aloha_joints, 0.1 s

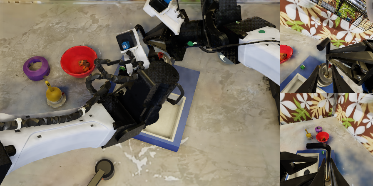R joints 20 107 82 -15 -42 -29, 428 -24 190, 30 82 -49, 94 -34 1, 11. L joints -54 108 66 18 -50 -41, 395 -16 174, 96 -4 -26, 7 -93 37, 31. Camera 4 0 696, 48 0 -88, 0 -100 0
[-0.942, 1.877, 1.154, 0.316, -0.876, -0.722, 0.33, 0.343, 1.863, 1.437, -0.262, -0.732, -0.507, 0.12]

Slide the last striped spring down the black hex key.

[-0.940, 1.874, 1.148, 0.319, -0.860, -0.718, 0.34, 0.352, 1.873, 1.465, -0.261, -0.759, -0.499, 0.00]
